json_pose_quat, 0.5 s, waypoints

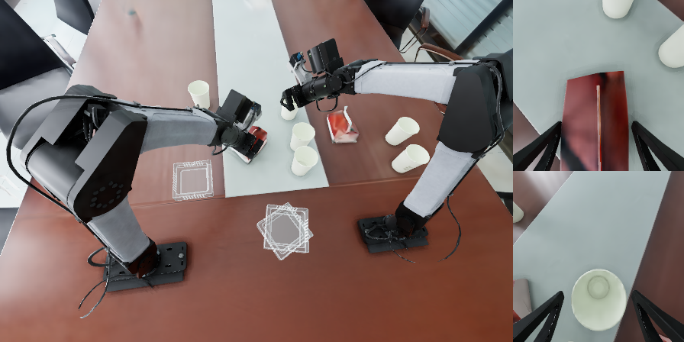R 464 -125 93, 57 27 -78, 44 -90 1, 95. L 331 56 36, 38 -37 -84, -69 -73 1, 95. Camera -53 106 597, 43 -11 -89, -13 -99 6
{"right": {"position": [0.464, -0.125, 0.093], "rotation": [0.070, -0.919, -0.212, -0.324], "gripper": 0.095}, "left": {"position": [0.331, 0.056, 0.036], "rotation": [0.106, 0.892, -0.355, 0.258], "gripper": 0.095}}

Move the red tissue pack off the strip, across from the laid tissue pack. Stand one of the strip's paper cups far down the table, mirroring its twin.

{"right": {"position": [0.467, -0.125, 0.080], "rotation": [0.069, -0.921, -0.204, -0.326]}, "left": {"position": [0.337, 0.052, 0.022], "rotation": [0.109, 0.888, -0.350, 0.276]}}
